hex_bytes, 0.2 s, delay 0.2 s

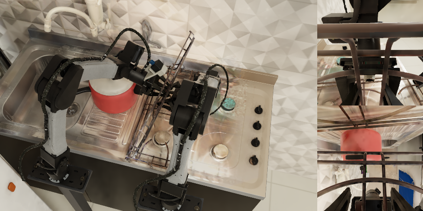R 17 946 694, -85 42 32, -36 -3 -93, 63. L 34 895 683, 89 30 -34, -35 -3 -94, 33. Camera 1112, 0 82 57, 100 0 0

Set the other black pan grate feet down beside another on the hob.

8068038077F87FB818FFF80B7FD7F9800800800FFF
